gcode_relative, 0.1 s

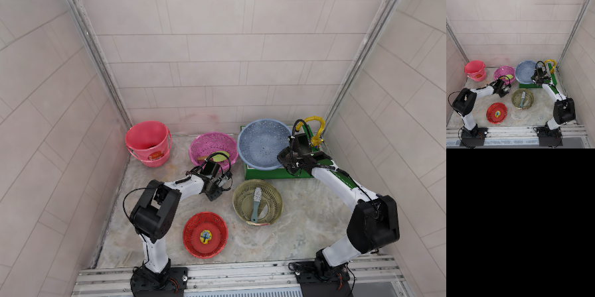R 415 -215 180, 62 9 -78, 56 64 52, 12. L 352 93 29, 32 -25 -91, 83 54 15, 34. Camera -126 82 909, 65 -3 -76, -4 -100 1

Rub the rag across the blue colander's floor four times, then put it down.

T1 G91 G1 X0.0 Y0.0 Z0.0 A0.0 B0.0 C0.0 S0.0
T2 G91 G1 X0.0 Y0.0 Z0.0 A0.1 B0.0 C0.2 S54.4
